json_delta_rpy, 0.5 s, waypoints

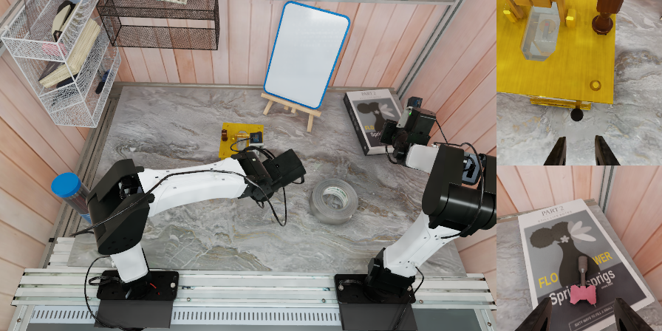R 464 -437 120, 82 -23 -52, -27 -96 -1, 52. L 263 10 146, 64 3 -77, 7 -100 1, 25. Camera -151 41 839, 54 -2 -84, 1 -100 2

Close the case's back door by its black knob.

{"left": {"position": {"x": -1.6, "y": 3.8, "z": 10.1}, "rotation": {"roll": 0.6, "pitch": -1.0, "yaw": 0.4}, "grip": 0.29}}
